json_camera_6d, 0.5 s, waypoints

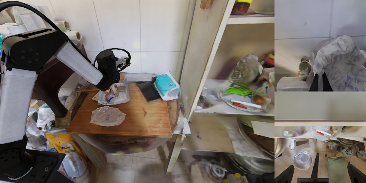R 487 -133 293, 11 39 92, 99 4 -13, 92. L -175 -191 651, -36 -62 69, -3 75 66, 5. Camera 418, -6 -77 -63
{"right": {"position": [0.487, -0.133, 0.293], "rotation": [0.084, -0.921, 0.381, 0.991, 0.036, -0.131], "gripper": 0.092}, "left": {"position": [-0.175, -0.191, 0.651], "rotation": [0.931, -0.220, 0.290, -0.029, 0.750, 0.661], "gripper": 0.005}}

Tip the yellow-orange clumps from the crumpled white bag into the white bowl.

{"right": {"position": [0.487, -0.133, 0.292], "rotation": [0.084, -0.921, 0.381, 0.991, 0.036, -0.131], "gripper": 0.092}, "left": {"position": [-0.178, -0.210, 0.641], "rotation": [0.932, -0.252, 0.261, 0.054, 0.808, 0.587], "gripper": 0.000}}
